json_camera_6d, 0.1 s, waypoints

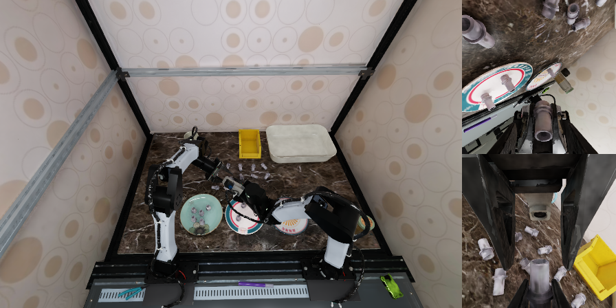R 13 124 877, -52 -45 73, 57 -82 -9, 22. L -15 107 871, 79 51 32, 57 -82 -9, 47. Camera 877, 0 -62 -78
{"right": {"position": [0.013, 0.124, 0.877], "rotation": [-0.635, -0.366, -0.681, 0.570, -0.816, -0.093], "gripper": 0.022}, "left": {"position": [-0.015, 0.107, 0.871], "rotation": [-0.219, -0.256, 0.942, 0.566, -0.819, -0.091], "gripper": 0.047}}

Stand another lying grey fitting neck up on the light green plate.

{"right": {"position": [0.013, 0.122, 0.874], "rotation": [-0.625, -0.367, -0.689, 0.575, -0.814, -0.089], "gripper": 0.015}, "left": {"position": [-0.013, 0.108, 0.871], "rotation": [-0.213, -0.247, 0.945, 0.564, -0.821, -0.087], "gripper": 0.048}}
